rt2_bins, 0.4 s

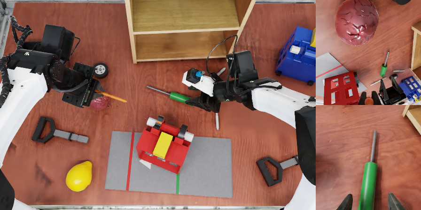R 380 -81 48, 19 74 -64, 97 -25 0, 45. L 345 172 144, 16 -44 -88, 89 -33 33, 7. Camera 22 22 855, 37 0 -93, 0 -100 0

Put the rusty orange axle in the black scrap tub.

0 128 128 128 128 128 128 131 153 157 133 153 120 136 255
